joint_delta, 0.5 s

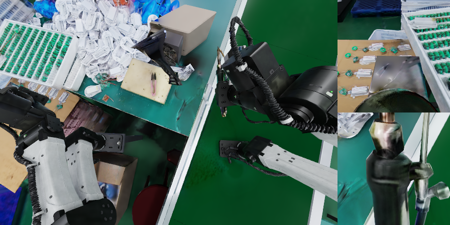R joints 45 65 57 -61 15 33, 202 -165 161, 42 7 -90, 17 -99 0, 32. L joints 41 28 12 -4 -26 -6, 141 530 156, 35 89 -30, 92 -38 -5, 56. Camera 51 0 552, 17 3 -99, 5 -100 -2

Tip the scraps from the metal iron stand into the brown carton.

R500500500500500500468 L762484519531702547459
